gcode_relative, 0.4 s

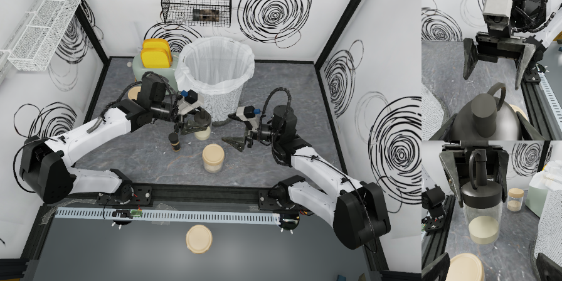R 194 -76 218, 22 96 -16, 97 -23 -2, 93. L 199 9 251, 1 -93 -37, -100 -3 3, 61. Camera -199 -24 863, 47 1 -88, 3 -100 1

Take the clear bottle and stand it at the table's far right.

T1 G91 G1 X0.9 Y-1.0 Z-0.4 A0.3 B-0.1 C-0.2 S93.4
T2 G91 G1 X1.1 Y2.1 Z1.3 A-0.1 B-0.3 C0.6 S49.7
